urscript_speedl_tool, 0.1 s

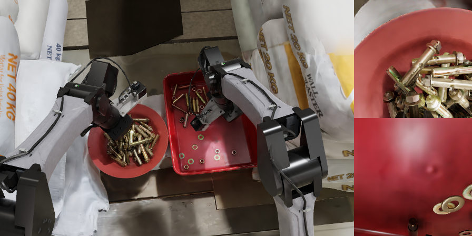R 142 805 420, 27 95 18, -55 0 83, 23. L -157 769 352, 19 96 19, 73 -1 -69, 19. Camera 934, -1 90 44, 100 2 0

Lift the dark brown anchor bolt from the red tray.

speedl(in_tool([0.018, -0.006, 0.030, 0.04, 0.01, 0.00]), a=5) # right
rq_move(196) # right
speedl(in_tool([0.017, -0.003, -0.048, 0.00, 0.00, 0.00]), a=5) # left
rq_move(201) # left
